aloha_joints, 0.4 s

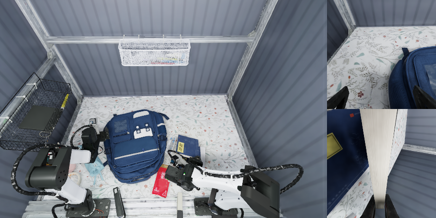R joints 63 72 30 -52 61 1, 198 -234 106, 76 -42 -49, 46 -19 87, 11. L joints -1 94 26 43 -12 1, 401 338 87, 89 20 -41, 17 -98 -11, 93. Camera -114 -67 903, 63 0 -78, -1 -100 -1
[-0.010, 1.648, 0.452, 0.759, -0.203, 0.026, 1.00, 1.102, 1.261, 0.527, -0.911, 1.064, 0.024, 0.12]

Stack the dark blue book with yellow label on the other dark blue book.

[-0.010, 1.648, 0.452, 0.759, -0.203, 0.026, 1.00, 1.467, 1.446, 0.588, -1.576, 0.957, 0.833, 0.00]
